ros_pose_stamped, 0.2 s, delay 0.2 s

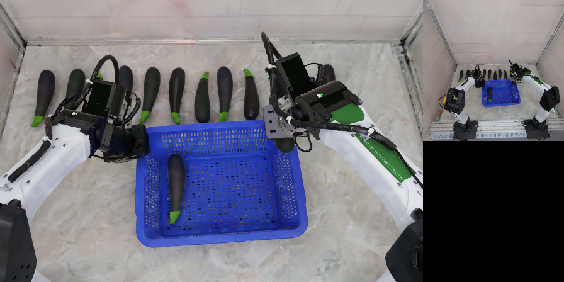R 381 -144 169, 37 5 -93, -9 100 1, 40. L 356 164 98, 23 -35 -91, -5 93 -37, 13. Camera 0 7 883, 43 0 -90, -1 -100 0
right_pose: {position: {x: 0.3814, y: -0.1441, z: 0.1687}, orientation: {x: -0.043, y: 0.981, z: 0.015, w: 0.191}}
right_gripper: {position: 0.0397}
left_pose: {position: {x: 0.3560, y: 0.1641, z: 0.0985}, orientation: {x: -0.048, y: 0.976, z: -0.184, w: 0.109}}
left_gripper: {position: 0.0131}

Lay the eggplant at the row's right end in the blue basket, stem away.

right_pose: {position: {x: 0.3082, y: -0.0406, z: 0.1708}, orientation: {x: -0.015, y: 0.978, z: 0.009, w: 0.206}}
right_gripper: {position: 0.0335}
left_pose: {position: {x: 0.3559, y: 0.1643, z: 0.0987}, orientation: {x: -0.048, y: 0.976, z: -0.185, w: 0.109}}
left_gripper: {position: 0.0069}
